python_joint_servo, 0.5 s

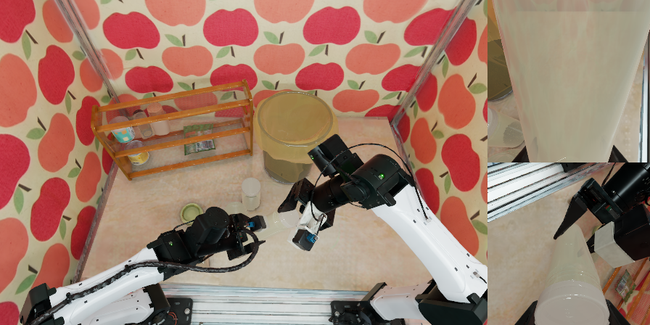R joints 39 82 99 -85 -27 -110, 173 -61 309, -1 57 -82, 42 75 51, 54. L joints -55 57 42 -17 8 18, 171 19 200, 37 -76 -53, -93 -31 -20, 54. Camera -97 33 919, 57 3 -82, 2 -100 -2
right.servo_j([0.689, 1.431, 1.726, -1.479, -0.472, -1.925])
right.gripper.move(0.054)
left.servo_j([-0.962, 1.001, 0.725, -0.298, 0.134, 0.322])
left.gripper.move(0.054)

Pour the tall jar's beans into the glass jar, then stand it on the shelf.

right.servo_j([0.724, 1.435, 1.667, -1.401, -0.451, -1.875])
right.gripper.move(0.037)
left.servo_j([-0.963, 0.998, 0.726, -0.297, 0.131, 0.322])
left.gripper.move(0.037)
